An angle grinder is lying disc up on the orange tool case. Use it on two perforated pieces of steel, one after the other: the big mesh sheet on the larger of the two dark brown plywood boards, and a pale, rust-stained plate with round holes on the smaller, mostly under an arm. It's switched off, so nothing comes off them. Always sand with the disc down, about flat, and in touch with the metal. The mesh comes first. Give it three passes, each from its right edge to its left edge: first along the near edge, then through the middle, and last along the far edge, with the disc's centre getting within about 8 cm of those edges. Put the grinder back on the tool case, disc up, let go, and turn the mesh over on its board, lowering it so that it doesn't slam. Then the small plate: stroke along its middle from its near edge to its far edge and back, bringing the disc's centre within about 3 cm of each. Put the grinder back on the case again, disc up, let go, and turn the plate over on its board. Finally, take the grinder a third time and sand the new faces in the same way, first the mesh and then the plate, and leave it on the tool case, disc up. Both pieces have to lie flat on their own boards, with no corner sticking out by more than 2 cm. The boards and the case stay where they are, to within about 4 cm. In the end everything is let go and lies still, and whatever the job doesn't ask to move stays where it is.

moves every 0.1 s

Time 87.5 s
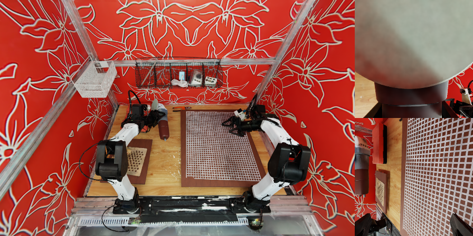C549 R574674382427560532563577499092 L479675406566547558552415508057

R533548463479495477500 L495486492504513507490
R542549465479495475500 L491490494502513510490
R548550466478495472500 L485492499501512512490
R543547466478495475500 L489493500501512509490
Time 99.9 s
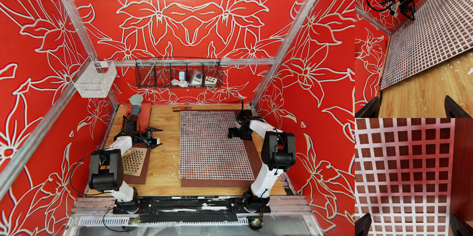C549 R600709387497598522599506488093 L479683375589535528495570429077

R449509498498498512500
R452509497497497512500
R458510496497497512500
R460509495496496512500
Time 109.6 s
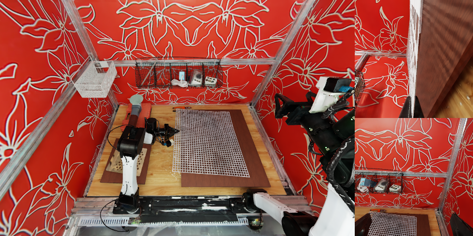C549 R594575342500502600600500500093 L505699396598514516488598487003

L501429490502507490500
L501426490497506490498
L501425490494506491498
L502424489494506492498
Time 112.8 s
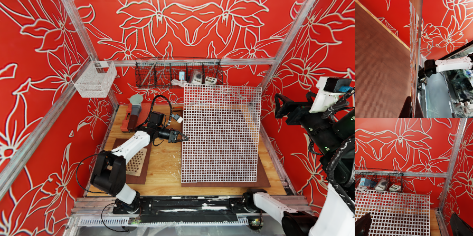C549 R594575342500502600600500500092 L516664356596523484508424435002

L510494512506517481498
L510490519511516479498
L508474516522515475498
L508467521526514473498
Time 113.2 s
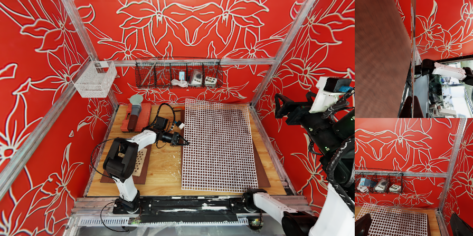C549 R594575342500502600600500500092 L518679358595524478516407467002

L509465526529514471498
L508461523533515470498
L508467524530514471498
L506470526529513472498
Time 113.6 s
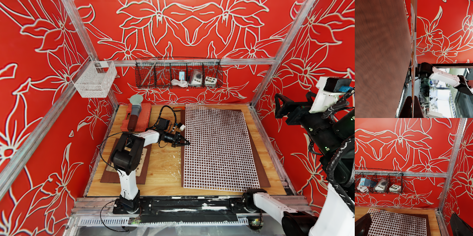C549 R594575342500502600600500500092 L520687362595520475516403484002

L506471528528513472498
L505471528528513473498
L503471527527510476498
L503472527526509478498
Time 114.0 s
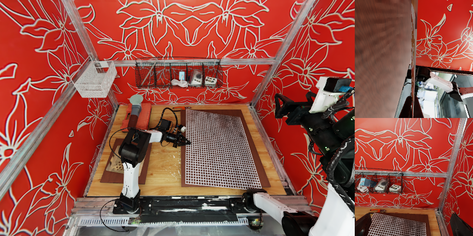C549 R594575342500502600600500500092 L522694368595516474517401499002

L502477525522507482498
L500483523517505486498
L499489519513504490498
L498494516509502493498
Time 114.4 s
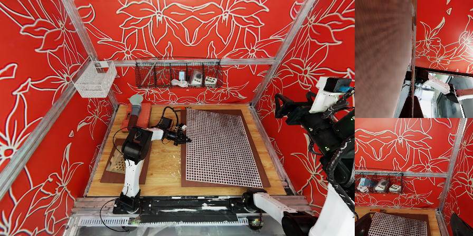C549 R594575342500502600600500500092 L523694372595515473516401503002

L498498515509501494498
L497504513509501495498
L497507513509500495498
L498509512509500496498
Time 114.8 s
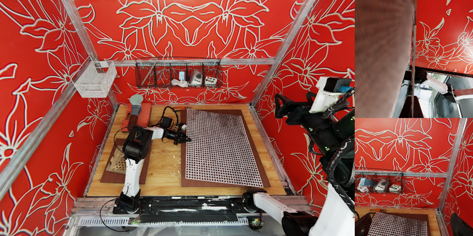C549 R594575342500502600600500500092 L523694373595514472516401505002

L498512511509499497498
L498514511508499498498
L498516511507499499498
L498517511507498500498
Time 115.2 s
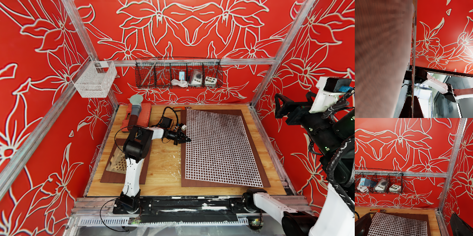C549 R594575342500502600600500500092 L522696373595514471516401505002

L498516510507498500498
L498514510507498500498
L498513510507498500498
L498513510507498500498
L498513510507498500498
L498513510507498500498
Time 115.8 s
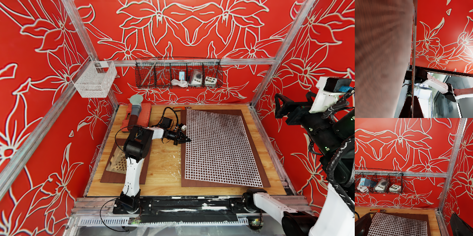C549 R594575342500502600600500500092 L522697373595513471515401504002

L499512509507498500498
L499508509506498500498
L500504508506498500498
L500501507505498501498
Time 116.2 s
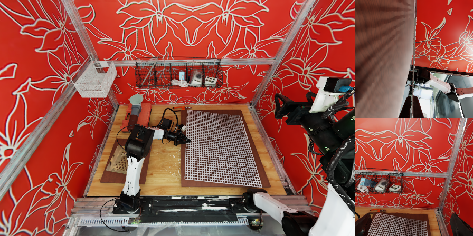C549 R594575342500502600600500500092 L522699374595513471514401503002

L499500506504498501498
L499499505504498501498
L499499505503499501498
L499499504503499500498
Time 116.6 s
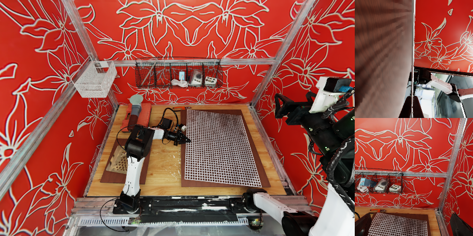C549 R594575342500502600600500500092 L522700374595514472515401501003

L499499504
L499498503
L499498502
L499498502
L499498502
L499498502
L499498502
L499498501
L499498501
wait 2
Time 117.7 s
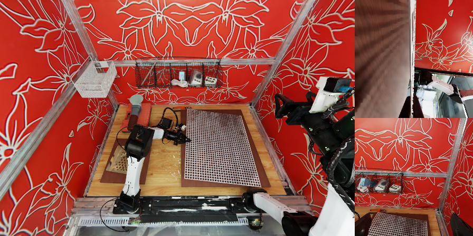C549 R594575342500502600600500500092 L522700375595515473516401500003

hold
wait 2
L500493499500500495498
L500487499500500491498
L500482497500501487498
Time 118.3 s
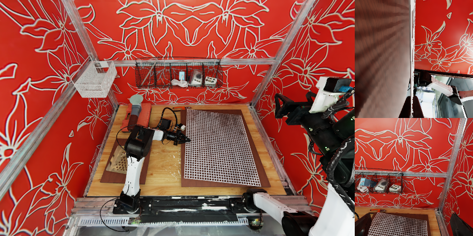C549 R594575342500502600600500500092 L522700376596513476514401501002

L501474497500502484498
L502472500502502485498
L502473498504501486498
L502472495506501487498
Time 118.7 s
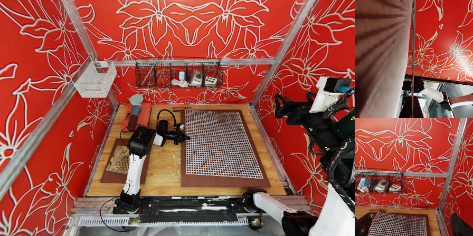C549 R594575342500502600600500500092 L522700380598506482508401511002

L501471492509501489498
L502472491511500491498
L502475492513499493498
L503482494515499496498
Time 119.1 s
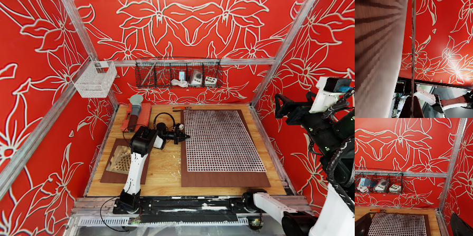C549 R594575342500502600600500500092 L522698381599501486503401516002

L504486496515499499498
L504490496515500503498
L504490495514501505498
L504491495512501505498
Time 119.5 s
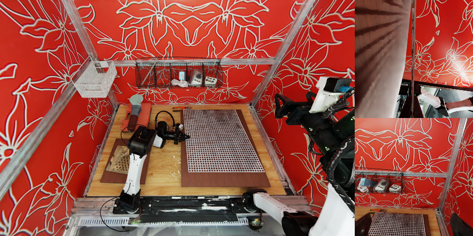C549 R594575342500502600600500500092 L522699382599506488507401512002

L504494494511502505498
L504497493510503506498
L504500493507503507498
L504501492504503506498
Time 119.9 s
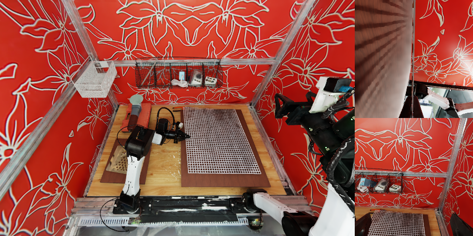C549 R594575342500502600600500500092 L522699382599512488512401503002

L504502492502502504498
L504502491500501503498
L505501491
L505499491
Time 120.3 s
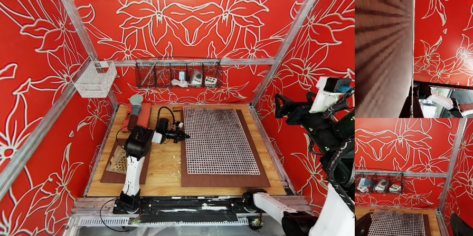C549 R594575342500502600600500500092 L522700383598514488514401501002

L505499491
L505499491
L504500492
L502501494
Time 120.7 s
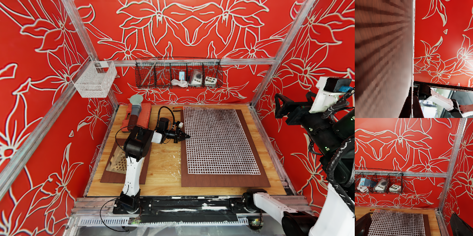C549 R594575342500502600600500500092 L522699382598515489515401501002

L501502495
L501502496
L501502496
L501501497
L501500497
L501500497
L501500497
L501500497
L501500497
L501500497
L501500498
L501500498
L501500498
L501500498
L501501498
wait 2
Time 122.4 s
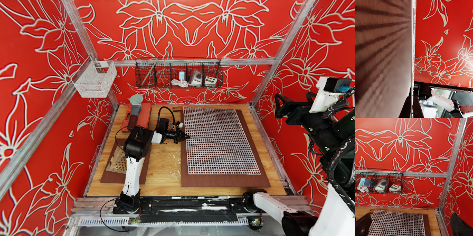C549 R594575342500502600600500500092 L522699382598516489516401501002

L503496502504501506540
L506491505508501513540
L508486507514502519528
L500500500500500500500
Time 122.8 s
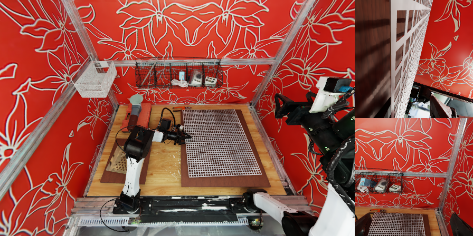C549 R594575342500502600600500500092 L523704381596527489528405515042

L500500500500500500500
L496499498502501494500
L497497500502502496500
L496498500503502496500
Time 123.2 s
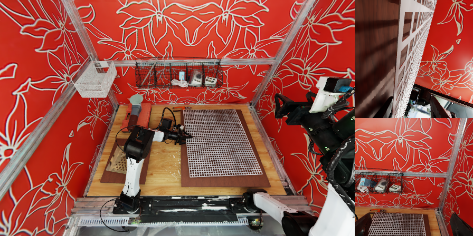C549 R594575342500502600600500500092 L524704381596527490529406517043

L496498500504502496500
L499495500511504501500
L501492501518506507500
L503492501521507515500
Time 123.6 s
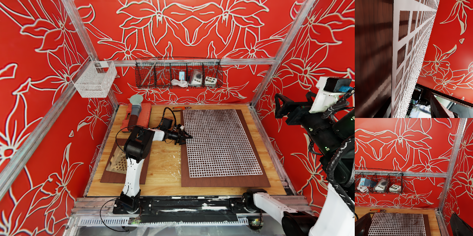C549 R594575342500502600600500500092 L524705380594532489534407515043

L504490500524508521500
L503491501522508525500
L501493502520507528500
L494495505517507527500
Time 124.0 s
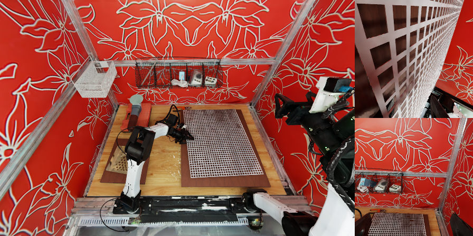C549 R594575342500502600600500500092 L525706379583554488555417506043

L486498506515506525500
R491514505497497506500 L476496508513505517500
R482528510493493512500 L469495511512505509500
R470548517488489521500 L461480512511505504500
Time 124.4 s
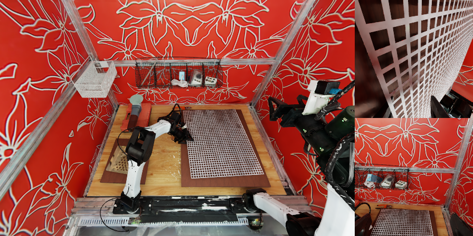C549 R590581344493508599600506507092 L521707378569571487571430500043

R467557521486489528500 L453466515510504502500
R462561523485488533500 L447446520513503502500
R460559523485488536500 L449429525518503502500
R456554522487486538500 L444429531524504506500
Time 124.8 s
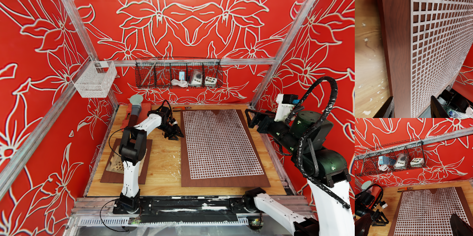C549 R579607352478525594593534512092 L505696381565575490576435503043

R451551522488484540500 L437439534527503510500
R448549521488482540500 L428455536527502515500
R446547521488481541500 L423465538527501518500
R445545521489481541500 L422469541528501520500
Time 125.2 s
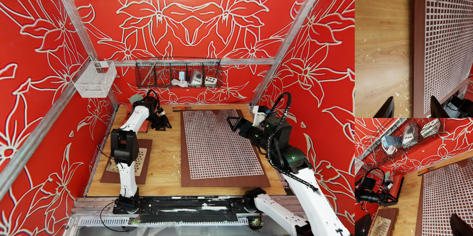C549 R566631360457532584573567512092 L484685390555584505584445499043

R445543520489480541500 L421469542530502520500
R445541521489480541500 L420472545532502521500
R445540521489480541500 L418475548533502522500
R445539520490480541500 L418479551534501523500
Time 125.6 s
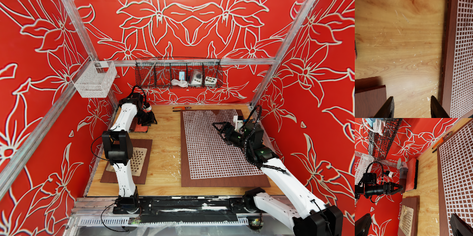C549 R551656368435530570543590502092 L460683399538590520592462497043

R446535519491480541500 L418481556536502524500
R452521515495482538500 L417482558536502525500
R459507512499484535500 L416483559536501526500
R473486504506489526500 L423481556534502525500
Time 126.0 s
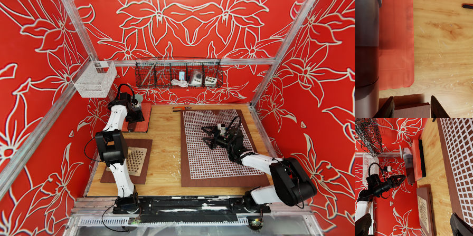C549 R538676374421521558516598487092 L440685408522590536597478496043

R485473497509492518500 L430481553532502524500
R493467493511495511500 L452478544526504519500
R495476493508496507500 L469477535521505515500
R496487494505497504500 L482479528517506511500
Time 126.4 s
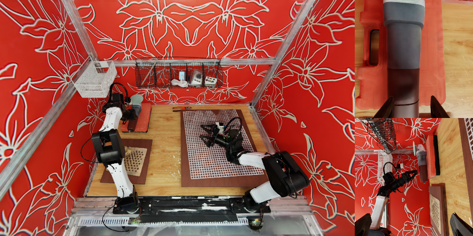C549 R535671376417506555503600493092 L425685415509586551600491497043

R496491494503497502500 L486481524514505509500
R497496494502498501500 L487482521513505508500
R498499496 L487483520512505508500
R500500497 L490484518511505507500
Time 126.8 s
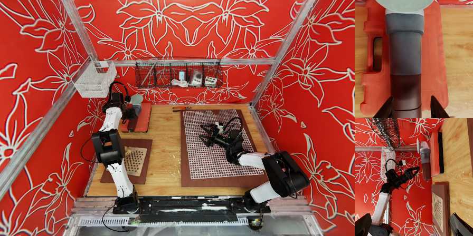C549 R534669374416503554501600496092 L425684418508584554600495493043

L492486516509503506500
L493488512508502504500
L495490509506501502500
L497493506503500501500
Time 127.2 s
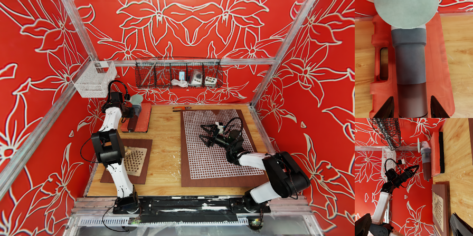C549 R534669374416503554501600496092 L423681421506580559600500491043

L499496503
L501497501
L502502499
L502504498
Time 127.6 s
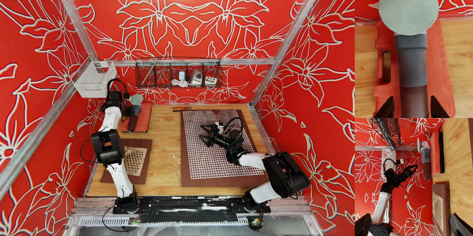C549 R534669374416503554501600496092 L422680422505579561600500491043

L502504498
L501504498
L501504498
L501504498
L501503498
L500503498
L500503498
L501503499
L501502499
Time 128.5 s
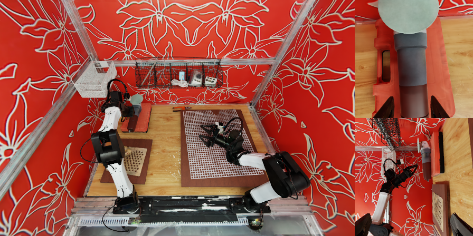C549 R534669374416503554501600496092 L422680421506580560600500491043

L500502500
L499502500
hold
hold
hold
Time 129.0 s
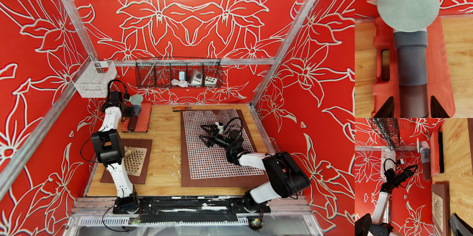C549 R534669374416503554501600496092 L422681421506580559600500491043

hold
L500499500501500500540
L500499500501500500540
L500499500501500500532
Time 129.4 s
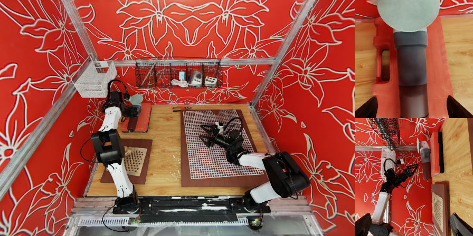C549 R534669374416503554501600496092 L422681421506580559600500491085

L500499500501500500511
L501499500501500500506
hold
L500498501
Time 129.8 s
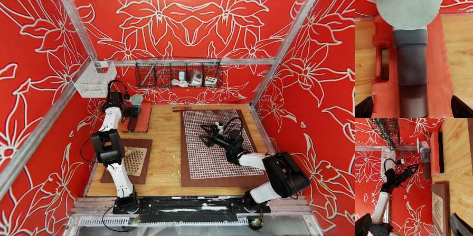C549 R534669374416503554501600496092 L422681421506581559600499491093

L500496501
L502500515497499501500
L504505528492497501500
L504518537491496501500
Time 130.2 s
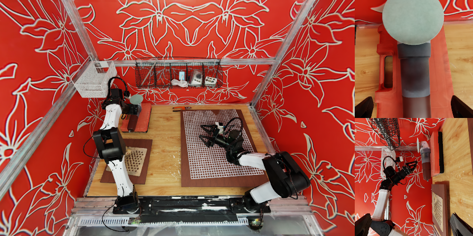C549 R534669374416503554501600496092 L421679429504580560600501493093

L507537531488497501500
L507550517488498500500
L503548513490498500500
L501537509494498500500
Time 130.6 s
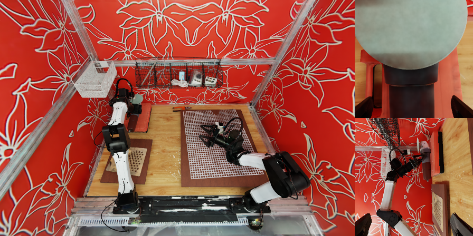C549 R534669374416503554501600496092 L423693436503585553600500495093

L500525512
L502513510
L502505509
L502502506
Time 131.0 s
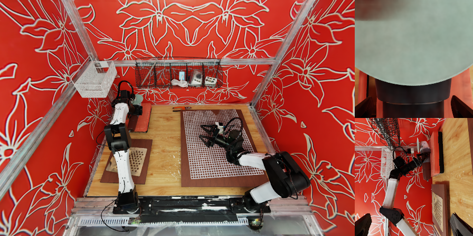C549 R534669374416503554501600496092 L423697438503586551600500496093

L502501505
L502501504
L502502504
L502503503
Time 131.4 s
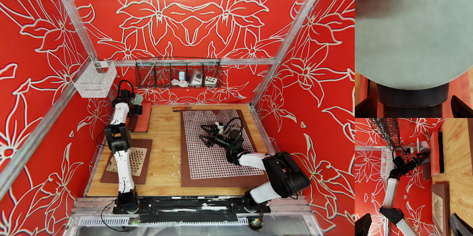C549 R534669374416503554501600496092 L423697439502585552600500496093

L501504501
L500504500
hold
hold
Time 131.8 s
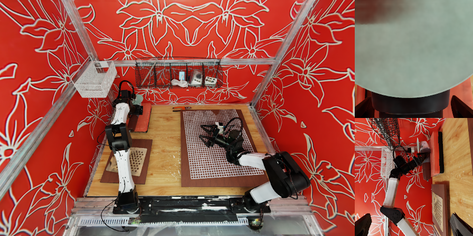C549 R534669374416503554501600496092 L424698439502585552600500495093

hold
hold
hold
L501498500500501499460
L503496501501501498460
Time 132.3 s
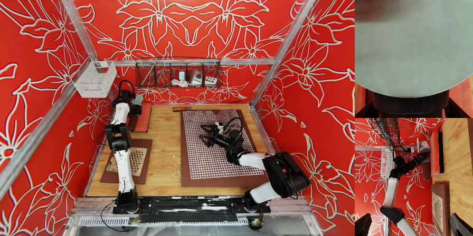C549 R534669374416503554501600496092 L424697439502585552600500495066

L504497500501501498460
L504498500501501498460
L503484508507502499460
L502471516512502499460
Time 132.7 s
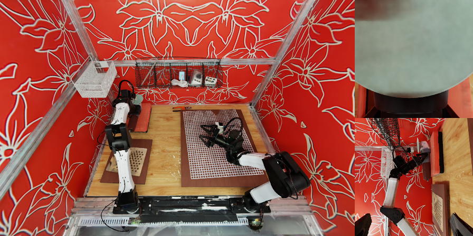C549 R534669374416503554501600496092 L424697440502585553600501496058

L502454523518502500490
L502438529524502500490
L501425530526503501490
L501426529526503501490
L501427529526503501490
L502427529526503501490
L502427529526503501490
L501427529526503501490
L501427529526503501490
L502428529525503501490
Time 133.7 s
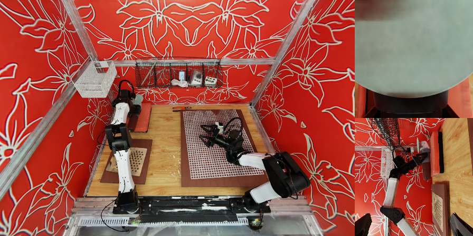C549 R534669374416503554501600496092 L424697440502585553600500495058

L501429529525502501490
L500431528524501502490
L498426525524501503490
L497430514520500503490
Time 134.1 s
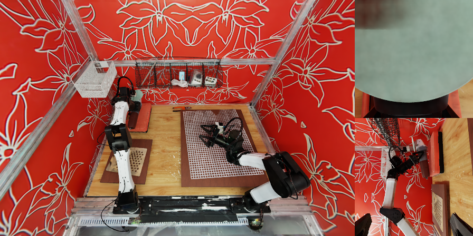C549 R534669374416503554501600496092 L425690443505580559600499493058

L497433504516500503490
L497449491508499502490
L497461483503498502490
L497471480499498502490
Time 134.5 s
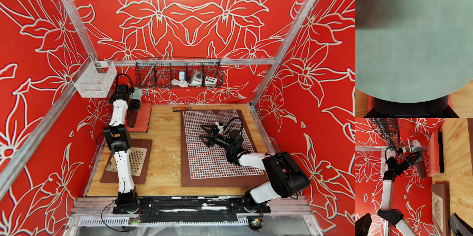C549 R534669374416503554501600496092 L425684440505580559600499493058

L497481481498498502490
L495488484498498503490
L495491486499498503490
L495492488500498503490
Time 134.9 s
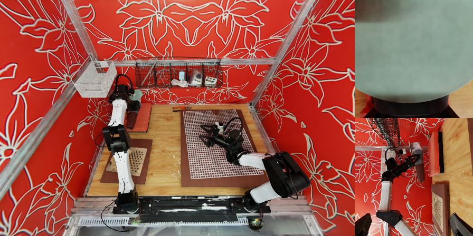C549 R534669374416503554501600496092 L426684436506584554600497493058

L494492489500498504490
L494490491500498504490
L494489492501498504490
L494490491500498504490
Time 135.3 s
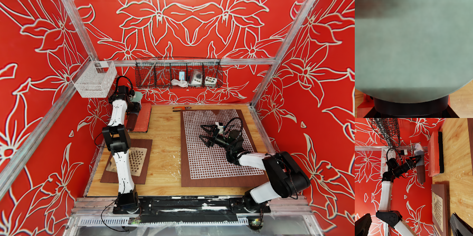C549 R534669374416503554501600496092 L426686434506586551600497493058

L494490491500498504490
L494489492501498504490
L494488493502498504490
L494488494502498504490
